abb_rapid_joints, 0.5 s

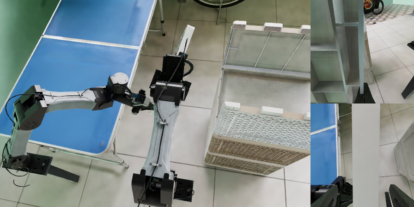R joints 0 74 77 -58 -9 16, 328 -283 249, 58 15 -80, -14 -95 -28, 81. L joints -52 131 90 19 44 28, 276 -233 122, -14 -95 -28, -96 20 -20, 2. Camera -91 -370 976, 41 15 -90, 17 -98 -9
T_ROB_R: MoveAbsJ [-0.2,74.0,77.1,-57.5,-9.0,16.0], vmax, fine, tool0;
T_ROB_R: g_MoveTo 80.9;
T_ROB_L: MoveAbsJ [-51.7,131.4,89.8,18.7,44.2,28.5], vmax, fine, tool0;
T_ROB_L: g_MoveTo 2.4;

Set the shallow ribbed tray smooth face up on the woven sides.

T_ROB_R: MoveAbsJ [-1.1,74.9,77.0,-57.6,-9.2,15.6], vmax, fine, tool0;
T_ROB_R: g_MoveTo 80.2;
T_ROB_L: MoveAbsJ [-51.7,131.4,89.8,18.6,44.1,28.5], vmax, fine, tool0;
T_ROB_L: g_MoveTo 0.0;
